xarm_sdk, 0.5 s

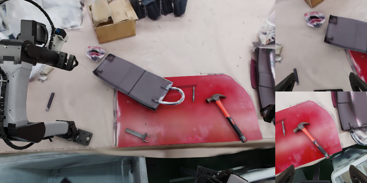R 280 -434 295, 45 0 -89, -1 -100 0, 93. L 276 424 295, 45 -2 -89, -3 -100 1, 93. Camera 1 5 884, 35 13 -93, 29 -96 -2
right.set_servo_cartesian([280.2, -433.8, 294.8, -179.8, -26.9, -0.6])
right.set_gripper_position(850)
left.set_servo_cartesian([276.4, 424.2, 295.4, 179.4, -26.8, -1.5])
left.set_gripper_position(850)

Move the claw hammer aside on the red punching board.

right.set_servo_cartesian([311.5, -403.4, 229.7, -182.1, -17.8, 13.4])
right.set_gripper_position(672)
